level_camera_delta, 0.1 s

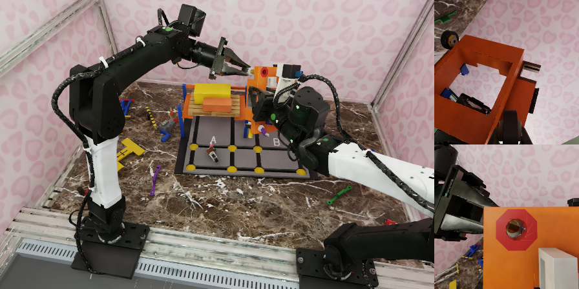R 106 417 574, -45 -2 90, 85 30 43, 31. L 77 395 634, 95 27 -17, 31 -68 66, 17. Camera 746, 0 74 67, 100 0 0

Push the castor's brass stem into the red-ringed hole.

R500500500500500500469 L501501498499501500483
